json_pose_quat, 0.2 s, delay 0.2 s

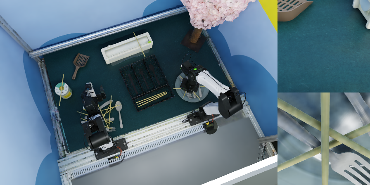R 173 -251 64, -9 9 -99, -68 -73 -1, 15. L 380 291 72, 90 -20 -39, -17 -98 9, 93. Camera -124 168 1364, 28 -10 -95, -33 -94 0
{"right": {"position": [0.173, -0.251, 0.064], "rotation": [0.028, -0.929, 0.364, 0.058], "gripper": 0.015}, "left": {"position": [0.380, 0.291, 0.072], "rotation": [0.088, 0.833, -0.048, 0.544], "gripper": 0.093}}

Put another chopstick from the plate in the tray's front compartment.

{"right": {"position": [0.171, -0.250, 0.047], "rotation": [0.023, -0.928, 0.369, 0.049]}, "left": {"position": [0.380, 0.291, 0.073]}}
